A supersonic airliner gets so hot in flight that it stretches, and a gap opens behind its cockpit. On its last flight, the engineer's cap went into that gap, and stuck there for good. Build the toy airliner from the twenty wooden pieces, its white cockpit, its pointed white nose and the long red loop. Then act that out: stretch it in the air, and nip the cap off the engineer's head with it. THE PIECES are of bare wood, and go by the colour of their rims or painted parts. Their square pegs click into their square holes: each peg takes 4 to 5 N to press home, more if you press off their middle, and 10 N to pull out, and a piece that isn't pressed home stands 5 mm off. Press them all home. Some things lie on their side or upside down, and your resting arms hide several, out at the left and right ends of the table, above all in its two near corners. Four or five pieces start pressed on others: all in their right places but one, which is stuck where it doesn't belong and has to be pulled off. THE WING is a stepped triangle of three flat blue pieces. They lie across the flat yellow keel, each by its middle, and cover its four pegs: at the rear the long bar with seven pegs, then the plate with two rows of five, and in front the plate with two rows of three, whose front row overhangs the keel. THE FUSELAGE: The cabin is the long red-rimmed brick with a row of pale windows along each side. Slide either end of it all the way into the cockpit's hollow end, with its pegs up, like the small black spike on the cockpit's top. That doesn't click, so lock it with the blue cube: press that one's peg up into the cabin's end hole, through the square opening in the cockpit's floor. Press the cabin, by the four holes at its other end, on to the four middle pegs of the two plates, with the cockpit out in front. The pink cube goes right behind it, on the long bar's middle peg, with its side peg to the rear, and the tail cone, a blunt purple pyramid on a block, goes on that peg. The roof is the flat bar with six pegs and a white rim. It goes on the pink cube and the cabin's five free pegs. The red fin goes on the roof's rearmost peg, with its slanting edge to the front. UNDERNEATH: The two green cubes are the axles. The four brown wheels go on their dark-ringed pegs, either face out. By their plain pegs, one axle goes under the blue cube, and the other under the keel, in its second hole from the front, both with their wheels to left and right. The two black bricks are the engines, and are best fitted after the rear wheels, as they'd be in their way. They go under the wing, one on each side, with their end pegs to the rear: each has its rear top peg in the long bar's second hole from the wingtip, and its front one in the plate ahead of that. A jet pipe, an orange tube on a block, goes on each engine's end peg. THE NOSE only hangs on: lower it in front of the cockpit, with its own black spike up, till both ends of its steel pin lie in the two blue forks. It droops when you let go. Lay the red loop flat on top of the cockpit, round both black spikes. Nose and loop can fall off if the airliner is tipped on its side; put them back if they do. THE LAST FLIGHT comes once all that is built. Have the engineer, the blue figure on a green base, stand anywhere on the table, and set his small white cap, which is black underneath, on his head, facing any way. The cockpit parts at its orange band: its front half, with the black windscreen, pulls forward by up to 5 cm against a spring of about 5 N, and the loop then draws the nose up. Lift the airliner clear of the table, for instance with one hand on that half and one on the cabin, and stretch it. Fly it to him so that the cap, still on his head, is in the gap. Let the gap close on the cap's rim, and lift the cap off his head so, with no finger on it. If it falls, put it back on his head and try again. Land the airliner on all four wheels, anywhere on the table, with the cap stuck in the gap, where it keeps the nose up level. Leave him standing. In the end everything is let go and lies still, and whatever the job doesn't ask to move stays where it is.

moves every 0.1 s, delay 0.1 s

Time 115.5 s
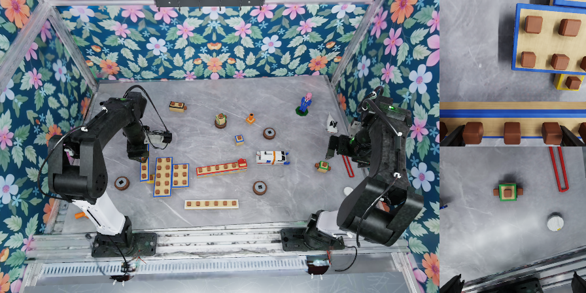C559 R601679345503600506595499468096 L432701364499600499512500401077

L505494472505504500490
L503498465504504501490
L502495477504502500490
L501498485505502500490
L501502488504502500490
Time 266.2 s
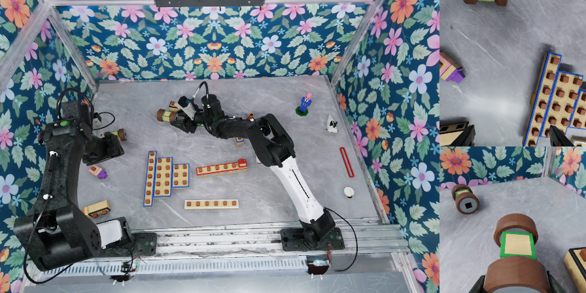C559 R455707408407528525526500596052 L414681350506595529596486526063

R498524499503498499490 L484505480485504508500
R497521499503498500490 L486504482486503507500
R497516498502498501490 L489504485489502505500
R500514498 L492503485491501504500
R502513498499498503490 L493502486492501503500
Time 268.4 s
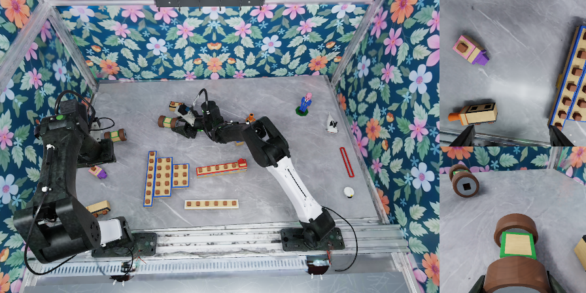C559 R454716408407528524523495597052 L409681344497599515598500520063

R501503500 L500502498
R501503500 L500502499
R501503500 L500502499
R501503500 L500502499
R501503500
R501502500 L500502499
R501502500 L500502499
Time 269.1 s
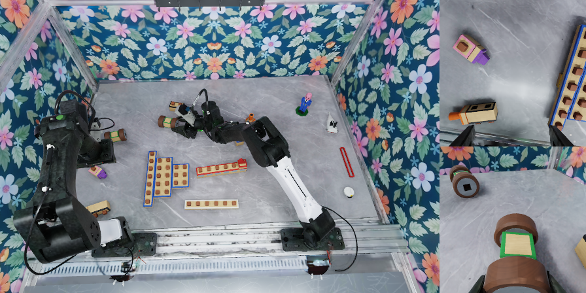C559 R454716408407527523523496597052 L409681344497599514598500520063

R501502500
R501502500
R501502500
R501502500
R501502500
R501502500
R501502500
R501502500
R500502500
R500502500
R500502499
R500502500
R500502500
R500502500
R500502500
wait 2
R502501502501501499522
R504500504502501498522
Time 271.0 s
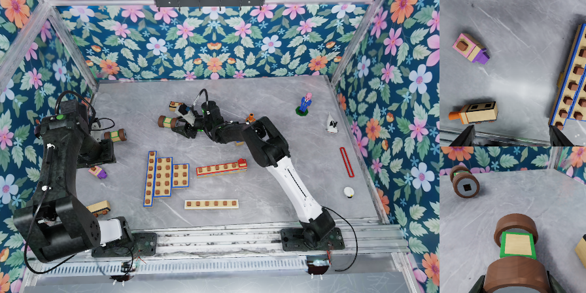C559 R454716408407527523523497597052 L409681344497599514598500520063

R505499507503500498519
R504498506503500498500
R502497505504500499500
R500498501503500499500
R499498500
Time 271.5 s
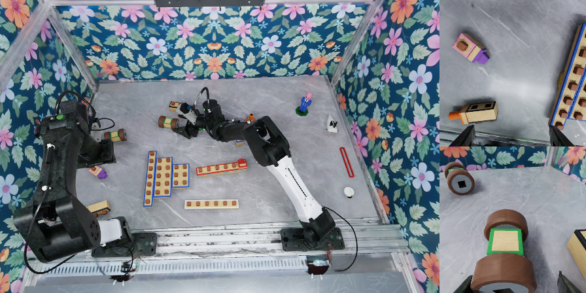C559 R456716410407529524524496597072 L409681344497599514598500520063

R499497499
R499497500
R499497500
R499497500
R499497500
R499497500
R499497500
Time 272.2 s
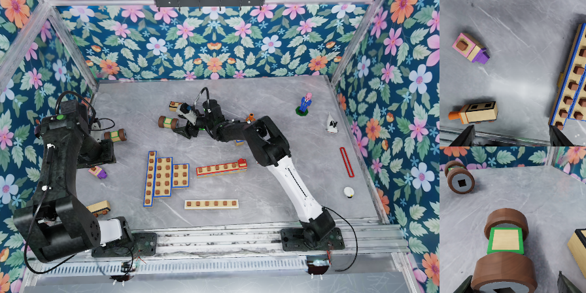C559 R456716410407529524524496597072 L409682344497599513598500520063

R499497500
R499497500
R500497501
R500497501
R500497501
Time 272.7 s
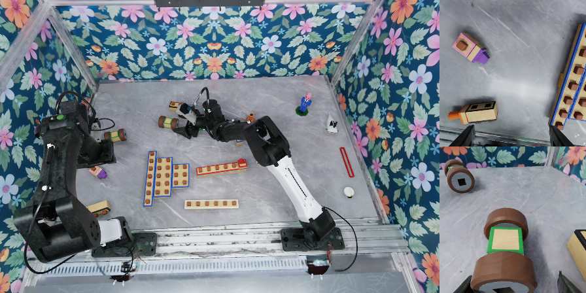C559 R456716410408529524524494597072 L409682344497599513598500520063

R500497501
R500497501
R500497501
R500497500
R500497500
R500497500
R500497500
R500497500
R500497500
R500497501
R504485501503499502500 L503498506501502501491
R507474502505499503500 L506497513502504502491
R515471501504499503500 L517498519501509502495
R522466502504500503500 L527498524502513502500
R530464508502504501500 L535496527503515502500
R535466513500507499500 L537496526504515502500
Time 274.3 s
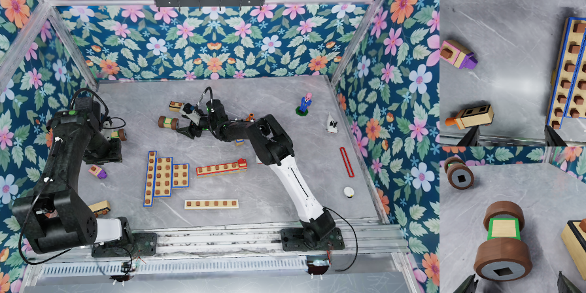C559 R461715410408531526525495597072 L415683347498599510600501508054

R534471513499508498500 L534496524504513501500
R535475514495510497500 L534496520504512501500
R537480513492511496500 L536497518504512501500
R540481514490513495500 L540497517504513501500
R529484509491510497500 L527496515504508500500
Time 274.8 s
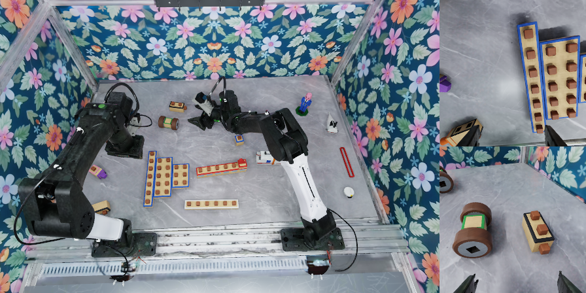C559 R475707416413535536537496593072 L431685352499600509599502485054

R531484508491510497500 L527496513504508500500
R534485506490511496500 L531496511504509500500
R541486506488512495500 L541498510503512501500
R531486504491510497500 L532497510503509500500
R534484504492510497500 L531497508503508500500
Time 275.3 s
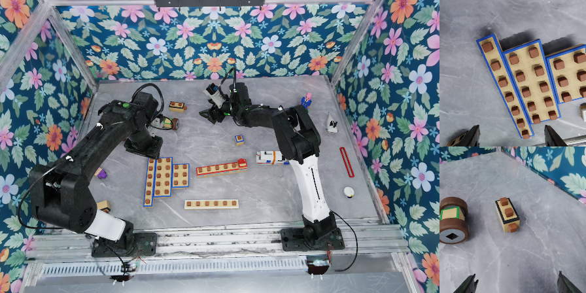C559 R488702422421543544549501587072 L444687354499600508595503468054

R537487500491511496500 L534497506504509500500
R543487499489512496500 L542498504504512500500
R532487498491510497500 L534498504503509499500
R534485498491511497500 L531496507503508499500
R537488494490511497500 L533494508503509500500
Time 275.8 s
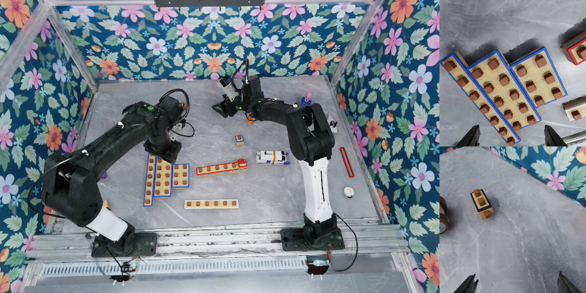C559 R502698425430550551561504579072 L457689353500600508588504453054

R543488492489512496500 L541493508503513500500
R532489492491509497500 L532495504502510500500
R535488492492510497500 L530494507501511500500
R537490487491511497500 L531492510501512501500
R543490484489513496500 L539491514501516501500
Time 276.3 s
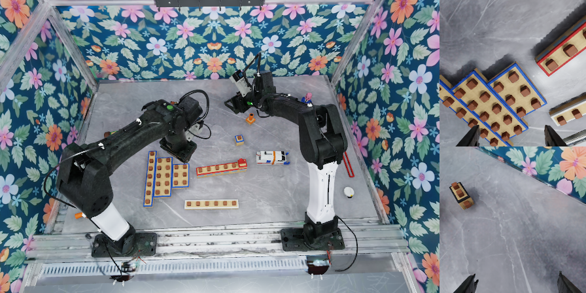C559 R515694424440558554570507571072 L470688355500600508581505442054

R533490488491510498500 L530493508500513501500
R534489487492510498500 L527495506499513502500
R535492482490511497500 L528495507499514503500
R541493477489512497500 L537495510499517502500
R532492482491510498500 L529497506500514502500
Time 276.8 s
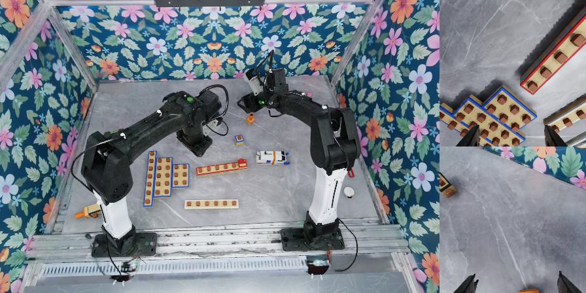C559 R529692421450566556579509560072 L483687360500600508570506429054

R532492480491510498500 L528499503499514502500
R533493477490510497500 L529499502499514503500
R538494472489512497500 L539500505500517502500
R530494477491510498500 L529502502500513502500
R530494475491510498500 L526505498499513502500
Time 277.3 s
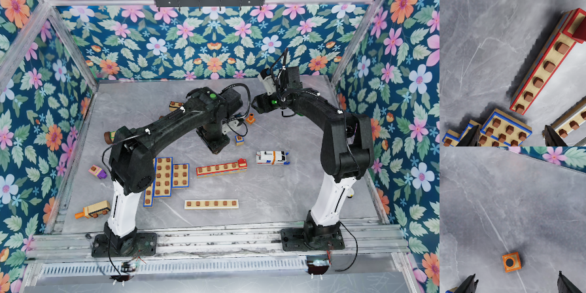C559 R543688416461573556587509549072 L497688363500600508556506417054

R530496471490510498500 L527505498499514503500
R536497465488512497500 L537506500500516502500
R529496473491510498500 L529506497499513502500
R528495471491510498500 L525510493498514503500
R527498467490510498500 L523510492498514503500
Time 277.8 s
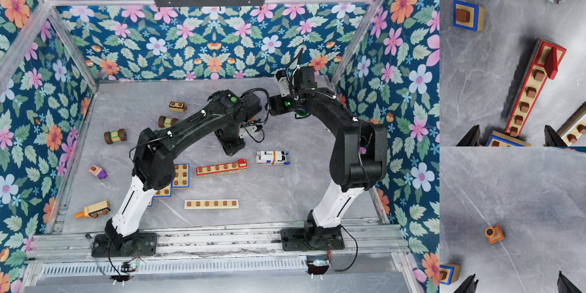C559 R555685409471579555593509537072 L509691363500600507541507409054

R531498460488511497500 L530511493499516502500
R525497469490509498500 L523510492499513502500
R524497467490510498500 L519511489497512501500
R524500463489510498500 L515510489496511501500
R528499456488512498500 L519511490495512499500
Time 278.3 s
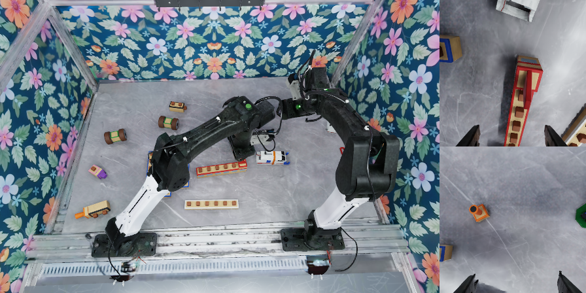C559 R565684400480584550596507526072 L518695361499600506527506404054

R522498464491509499500 L515509490495509499500
R520499463490509499500 L509510491495507500500
R520501460489509498500 L504507494496505500500
R524502453487511498500 L504506498497504499500
R518501461490509499500 L504505498497503499500
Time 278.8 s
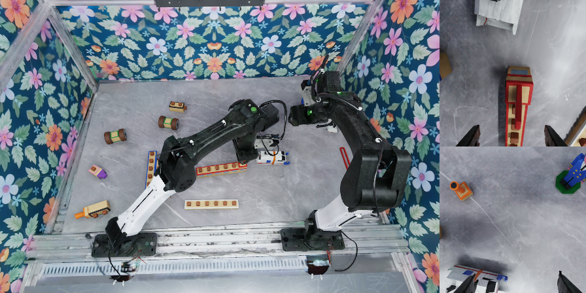C559 R575682389488589544599506515072 L522699360498600503519503402054

R516500459490509499500 L504506498498503499500
R515501456489510499500 L504506498498502499500
R519502449487511498500 L504507499498502499500
R514501459489509499500 L503506499
R513502457489509499500 L503507498
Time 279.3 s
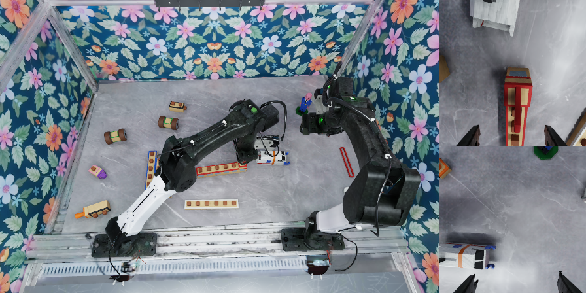C559 R583680376496593538600503503072 L522699360498600503517503401054

R512503455488509499500 L503508498
R513503451487510499500 L504507498
R510502457489509499500 L504504499
R506503461490508500500 L504504499
R504504464490507500500 L504504499
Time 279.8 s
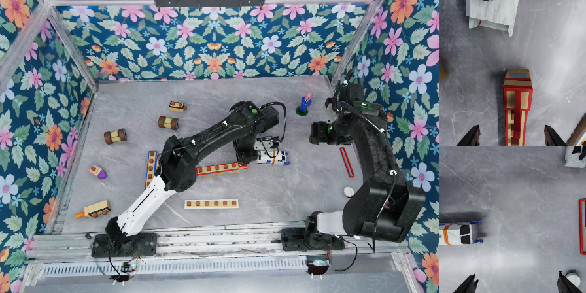C559 R588679364502595530600500494072 L522701360498600502517502401054

R504504467491507500500 L504502498
R503503470492506500500 L504502498
R502504473492505501500 L504502498
R501503476493505501500 L503502499
R501504478493504501500 L503501499
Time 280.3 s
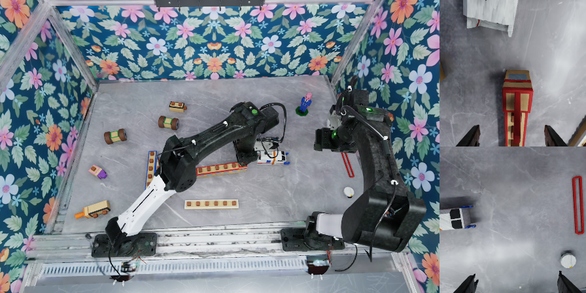C559 R590679357505597524599498489072 L522702360498600502517502401054

R500503481494504501500 L503501498
R500505481493503501500 L504501498
R499507481492502502500 L504500498
R499507482493502502500 L504500498
R498506484494502502500 L504500498
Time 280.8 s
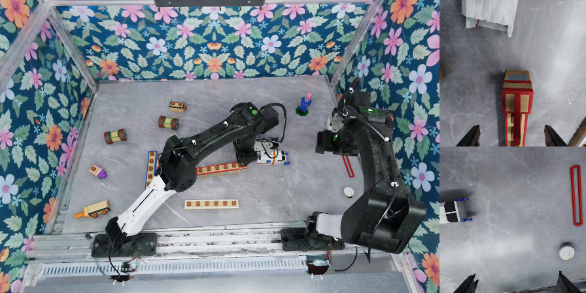C559 R591679354505598521599497487072 L522702360498600502516502401054

R497505486495501502500 L503500499
R497504488495501502500 L503500499
R497504488495501501500 L503500498
R497504488496501501500 L504500498
R498504489496501501500 L504500498
R498504489496501501500 L504499499
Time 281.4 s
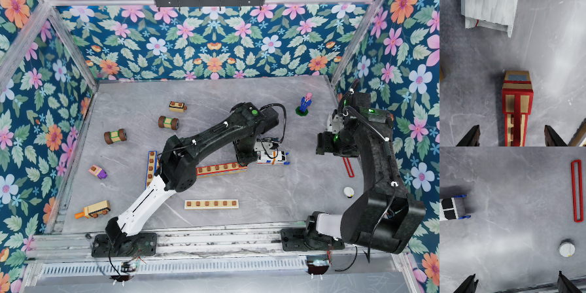C559 R591680353505598519599497486072 L522703360497600502516502401054

R498503489496501501500 L504499499
R497503489496501501500 L504499498
R497503489496501501500 L504499498
R497503489496501501500 L504499498
R498503490496501501500 L503499499
R498503489496501501500 L503499499
R498503491497501501500 L503499499
R498503492497501501500 L503499499
R498502492497501501500 L503499499
R498502493 L502499499
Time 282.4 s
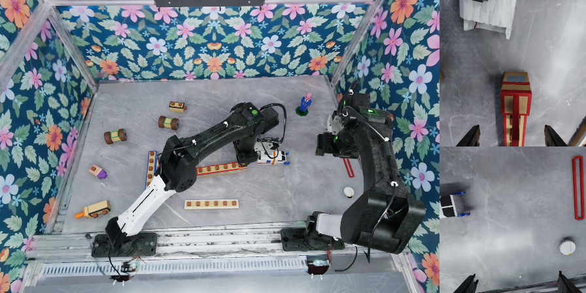C559 R591680352505598518599497486072 L522703359498600501516501401054

R498502493 L502499500
R498502493 L502499500
R498502493
R498502493
R498502493
R498502493
R498501494
R499501495
R499500497
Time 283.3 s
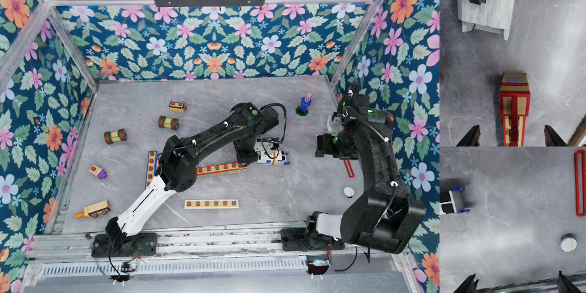C559 R591681351505599516599498486072 L522703359499600501516501401054

hold
hold
R500501499
R499504499498500502500
R498506499497500503500
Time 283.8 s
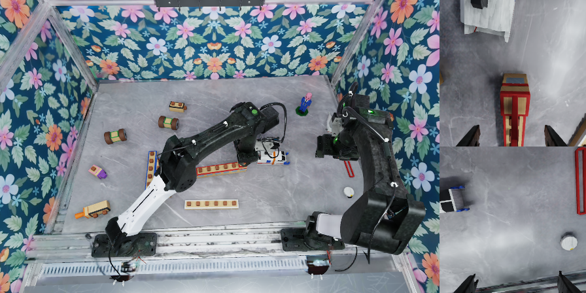C559 R591681350505599515599498485072 L523702359500600501516501401054

R498505500498499503500
R499505500498500502500
R499504500
R499503501
R499503501
R499503501
R499503501
R499503501
R499503501
R499503501
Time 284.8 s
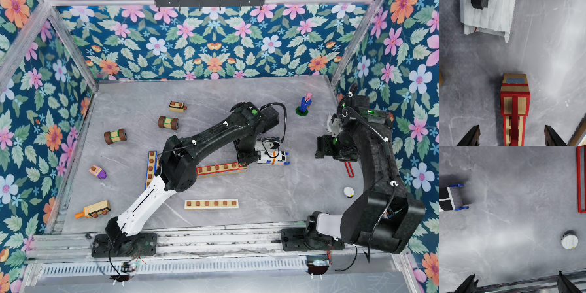C559 R591681350504599514599498485072 L523702359500600501516501401054

hold
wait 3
L502505499499501499500
L504511498498503498500
L505511498499503497500
L505509499500502496500
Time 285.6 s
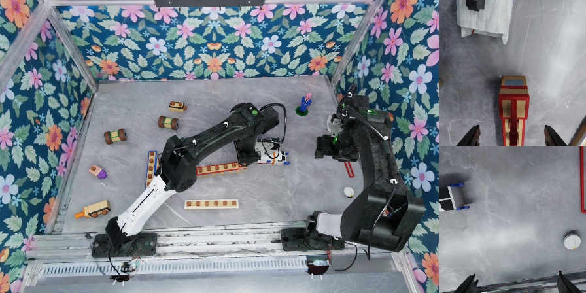C559 R590682350503599513599499485072 L523704359500600500515500401054

L504507501501501497500
L504503503502500497500
L504500503502499497500
L502502502502499499500
L500503501
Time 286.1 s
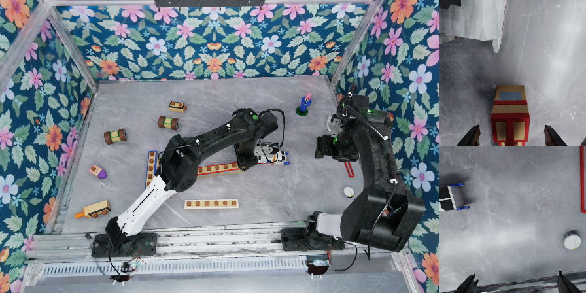C559 R590682350503599513599499485072 L523709359499600498514498401054

L500504502
L499505502
L500503503
L500502502
L500501502
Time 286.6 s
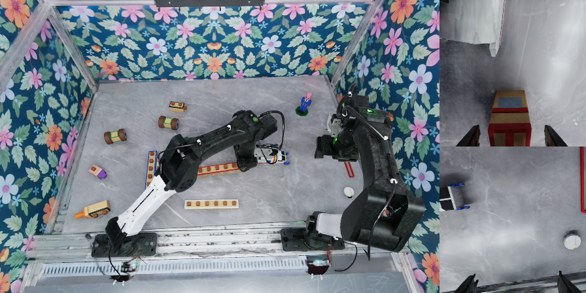C559 R590682350503599513599499485072 L523712359499600498514498401054

L501499502
L501497502
L500497502
L499497502
L499497502
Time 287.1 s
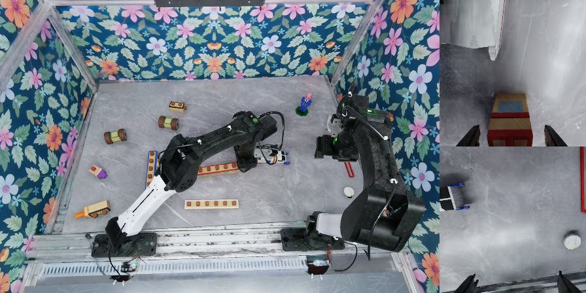C559 R590682350503599513599499485072 L523713359499600498513498401054

L499497502
L500496502
L500496502
L500496501
L499496502
L499496502
L499496502
L500496501
L500496501
L499495502
L499495502
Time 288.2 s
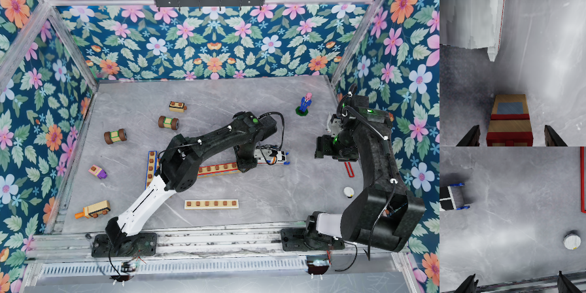C559 R590682350503599513599499485072 L523713359499600498513498401054

L499495502
L500494502
L500494502
L500494502
L500494502
L500494502
L500494502
L500494502
L500493502
L500493502
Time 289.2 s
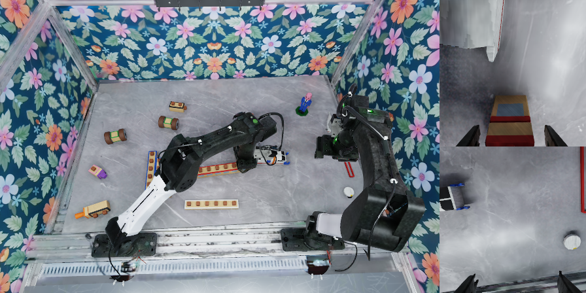C559 R590682350503599513599499485072 L523714359499600498514499401054

L501493501
L501492501
L501491501
L501491502
L501491502
L501491501
L501491501
L501491501
L501491502
L501491501
L501491501
L501492501
L501492502
L501492501
L501493501
L501493501
L501493501
L501493501
L501493501
L501493501
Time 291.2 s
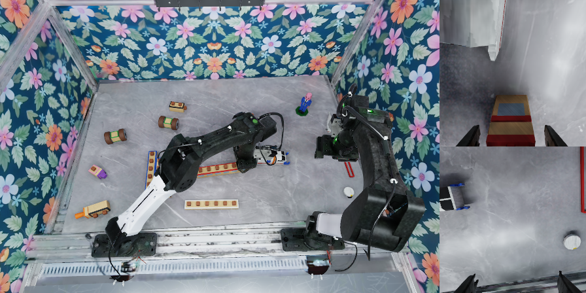C559 R590682350503599513599499485072 L523714359499600499514499401054

L501495501
L500497501
L500497501
L500498500
L500498500
L500498500
L501497500
L501497501
L501497501
L501497501
L501497500
L501497500
L501497501
L500497501
L500497501500500500460
L501497501500500500460
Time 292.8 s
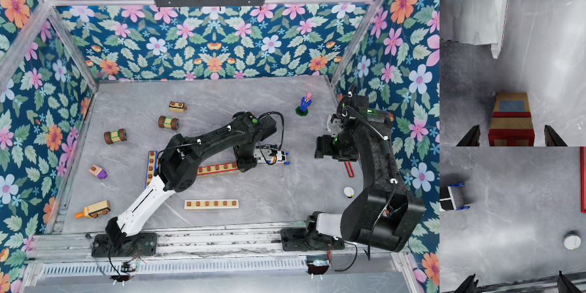C559 R590682350503599513599499485072 L523713359499600499514499401045

L501497500500500500465
L501497500500500500469
L501497500500500500469
L500497501500500500469
L500497501
L500498501
L500498500
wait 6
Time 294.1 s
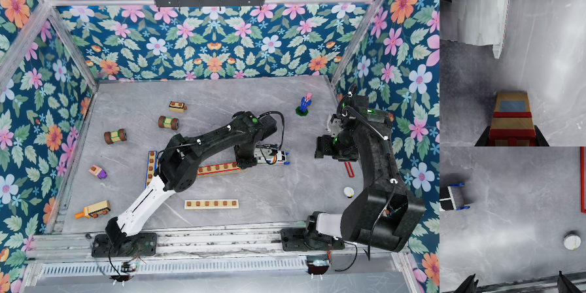C559 R590682350503599513599499485072 L523712359500600500514500401032

hold
hold
hold
hold
hold
R496500501499496502482 L503496502501500498490
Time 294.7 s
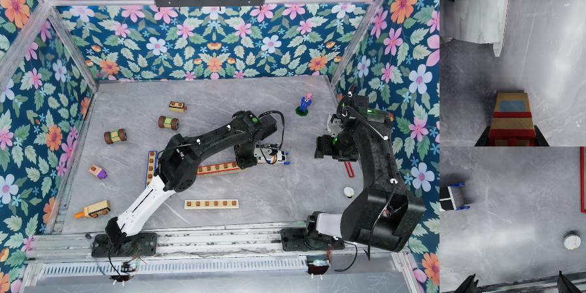C559 R590682350503599513599499485072 L523712359499600500514500401032

R492500503498493504482 L506490504502500497490
R487497505498489506490 L507480503503499498490
R483493507500485507500 L506472502504497498490
R482488509502483508500 L502467502503495497490
R480487508503482508500 L498467500502494496490
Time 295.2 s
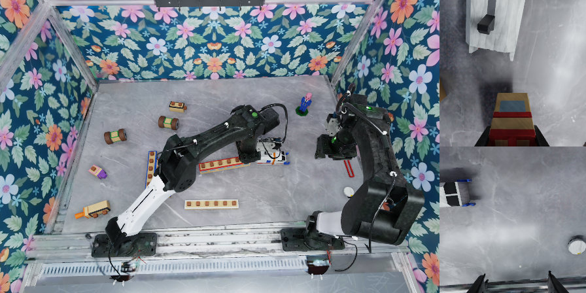C559 R589683351497599511600503494055 L526704361505600504516503401032

R478487508502482509500 L497461501501494493490
R482490505501486507500 L499466502502495493490
R479488506502483508500 L505466506503494487490
R476487506502480509500 L510472510502492483490
R471484508504476511500 L511476514501491478490
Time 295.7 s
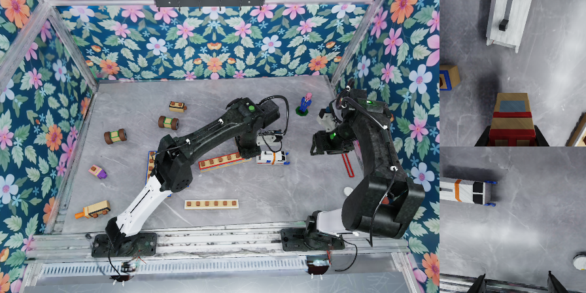C559 R584680354488599511599511511054 L525695361510599506522504402032

R470483509505475512500 L514478518501491474490
R469482508505474513500 L514477518501492471490
R468481508506474514500 L518472518502493468490
R467480507506474514500 L518468517503495466490
R467480505507474514500 L517465515504496465490
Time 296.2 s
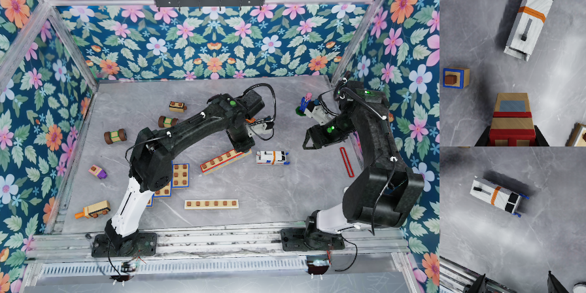C559 R575676359473595512590521539054 L524690365531595508534496406032

R467479505507474515500 L513464512505497464490
R467479504508475515500 L510462510506498464490
R466479505508475515500 L508459508507500464490
R465479505509475516500 L507457507508501463490
R465479506510475516500 L508456507510502463490
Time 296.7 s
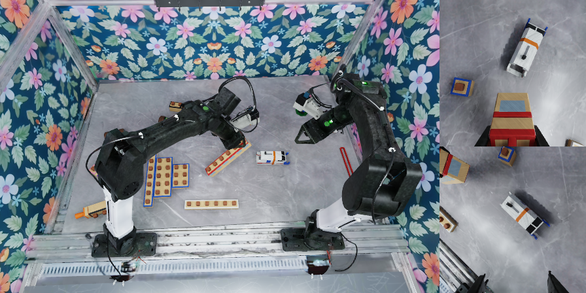C559 R566671363457590510571527565054 L520683366559580513538487408032

R465479506510476516500 L509455507511504463490
R465479506511477516500 L514453512512505463490
R465478507511477517500 L516451516513507463490
R465478506512478517500 L517460519512508466490
R465477506512478518500 L516468519512509468490
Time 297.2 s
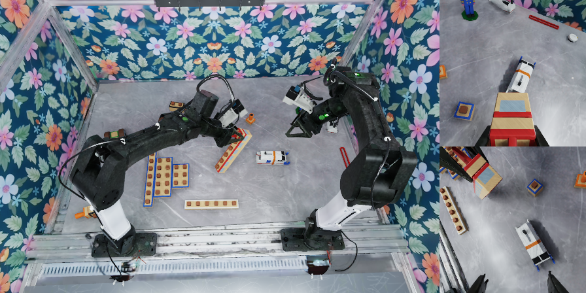C559 R557666367441581507547526585054 L520676370582555518533480408032

R465477505512479518500 L512467514514511469490
R466476505513479518500 L507467510515512470490
R467476504513480519500 L500467503516514471490
R467475504513480519500 L495463499518515472490
R467475506515481519500 L492465494519515474490
